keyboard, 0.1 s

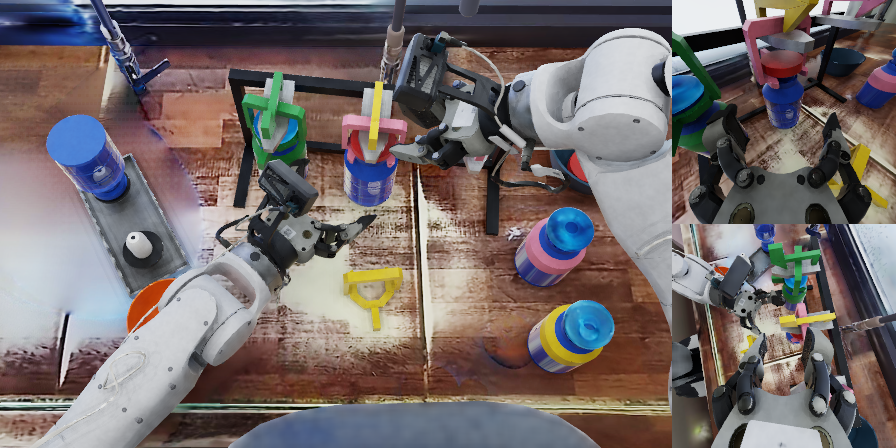R 78 638 380, -74 63 22, 28 0 96, 50. L 6 778 373, 65 12 75, 75 1 -66, 106. Camera 893, 0 92 38, 100 0 0

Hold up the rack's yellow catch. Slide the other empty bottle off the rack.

R> d1 r1 w1 q1 L> f1 w2 z3
